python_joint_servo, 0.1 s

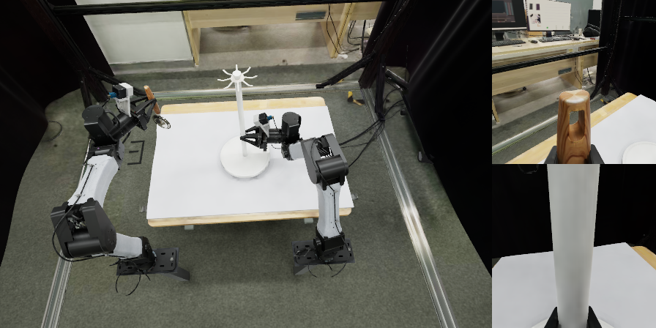R joints 13 124 63 54 -72 -2, 416 -49 149, 8 100 -4, 99 -9 -8, 19. L joints 7 84 61 20 44 1, 447 245 336, 80 -60 -5, -60 -80 2, 23. Camera -151 -49 997, 47 0 -88, -5 -100 -2
right.servo_j([0.222, 2.157, 1.098, 0.936, -1.263, -0.042])
right.gripper.move(0.019)
left.servo_j([0.123, 1.466, 1.057, 0.342, 0.770, 0.015])
left.gripper.move(0.023)

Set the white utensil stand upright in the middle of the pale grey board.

right.servo_j([0.213, 2.168, 1.098, 1.104, -1.280, -0.026])
right.gripper.move(0.000)
left.gripper.move(0.000)
